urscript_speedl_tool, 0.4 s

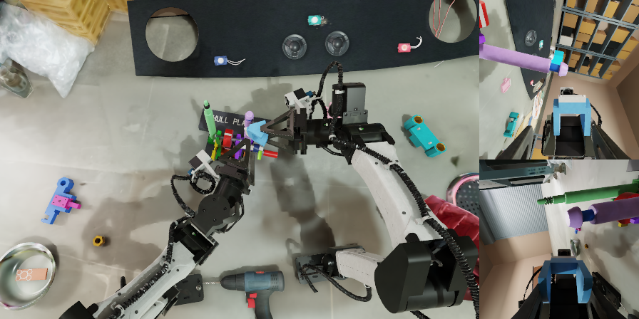R 63 571 248, -97 22 6, 21 97 -12, 43. L 19 587 213, 40 5 92, -18 -97 13, 59. Camera 829, 0 95 31, 100 0 0

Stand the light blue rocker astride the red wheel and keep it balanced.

speedl(in_tool([0.000, 0.000, 0.000, 0.00, 0.00, 0.00]), a=5) # right
rq_move(255) # right
speedl(in_tool([0.000, -0.001, 0.048, 0.00, 0.01, 0.00]), a=5) # left
rq_move(92) # left
